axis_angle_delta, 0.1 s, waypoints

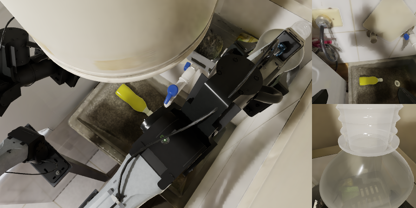R 437 -200 703, 95 -10 -28, -13 -99 -8, 64. L 274 195 483, 83 -2 -55, -2 -100 -1, 92. Camera 143 -201 1124, 24 21 -95, 66 -75 0

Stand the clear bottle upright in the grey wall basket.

right position: 4.8 -0.8 2.2; rotation: -0.67 -0.74 0.05 4.3; gripper: 5.9
left position: 0.0 0.0 0.0; gripper: 9.2
